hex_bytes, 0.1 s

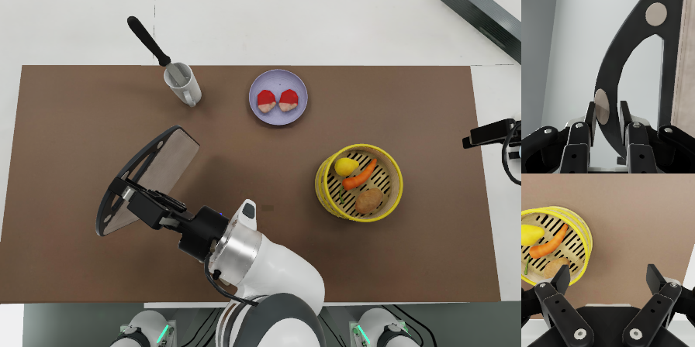R 450 439 113, 1 100 -1, 100 -1 2, 88. L -205 340 20, -85 -15 51, -15 99 4, 25. Camera 746, 0 99 12, 100 0 0

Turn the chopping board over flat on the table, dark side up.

8008008008008008000009087EE76083A8EC7EDFFD
